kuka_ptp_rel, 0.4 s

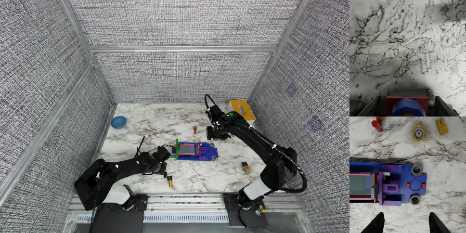R joints 28 91 82 -68 7 27, 302 -166 181, 26 0 -96, 0 -100 0, 53. L joints -45 78 33 -33 -9 -33, 182 159 20, 26 -4 -97, -19 -98 -1, 61. Camera -138 52 897, 64 0 -77, 0 -100 -1

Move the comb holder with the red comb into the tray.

R: GRIP(53.3)
L: PTP_REL {A1 0.15, A2 0.17, A3 0.05, A4 0.17, A5 0.03, A6 0.24}
L: GRIP(37.1)
